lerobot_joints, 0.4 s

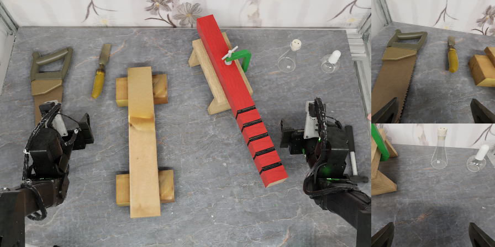R joints -1 85 24 34 -5 -3, 381 -300 89, 88 6 -47, 8 -100 2, 93. L joints 2 91 22 44 0 -7, 386 326 81, 91 5 -42, 10 -99 10, 93. Camera -1 -1 958, 40 1 -92, 1 -100 -1
{"right_j1.pos": -1.3, "right_j2.pos": 85.1, "right_j3.pos": 23.6, "right_j4.pos": 33.7, "right_j5.pos": -4.6, "right_j6.pos": -3.2, "right_grip.pos": 100, "left_j1.pos": 2.1, "left_j2.pos": 90.8, "left_j3.pos": 21.7, "left_j4.pos": 44.2, "left_j5.pos": 0.3, "left_j6.pos": -6.8, "left_grip.pos": 100}

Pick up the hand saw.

{"right_j1.pos": -1.0, "right_j2.pos": 83.0, "right_j3.pos": 25.4, "right_j4.pos": 33.3, "right_j5.pos": -4.1, "right_j6.pos": -4.9, "right_grip.pos": 86, "left_j1.pos": 3.6, "left_j2.pos": 88.7, "left_j3.pos": 25.6, "left_j4.pos": 28.3, "left_j5.pos": 2.4, "left_j6.pos": -5.2, "left_grip.pos": 100}
